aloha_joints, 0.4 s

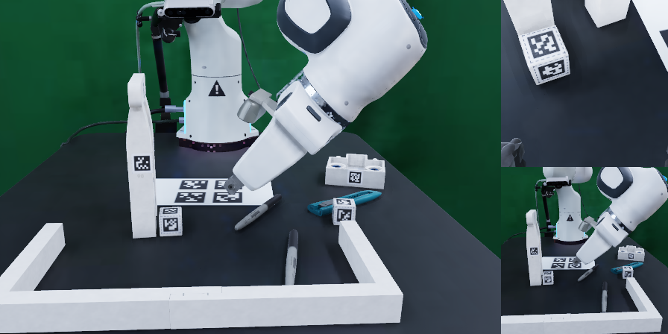R joints 32 29 -18 -126 -33 122 13, 459 20 80, -24 -66 -71, -94 33 1, 55. Camera 1059 -27 279, -95 9 -30, 10 100 1
[0.552, 0.514, -0.307, -2.194, -0.576, 2.130, 0.230, 0.68]

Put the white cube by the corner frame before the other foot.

[0.472, 0.724, -0.248, -1.793, -0.043, 1.750, 0.510, 0.73]
